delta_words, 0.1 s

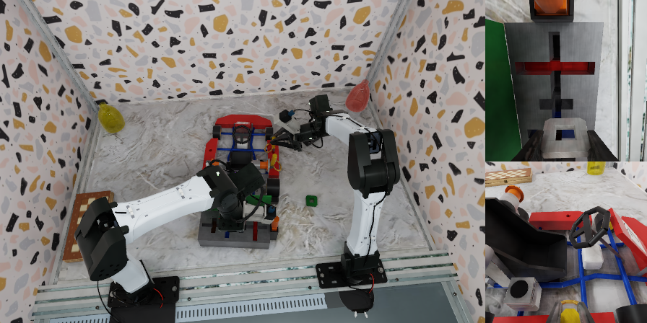R 93 798 596, -91 41 3, 4 2 100, 14. L -24 790 296, 17 99 -1, -5 0 -100, 36. Camera 910, -1 84 54, 100 2 0

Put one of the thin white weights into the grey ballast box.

R right 0 close 14 L right 5 down 9 away 7 tipleft 1 close 11
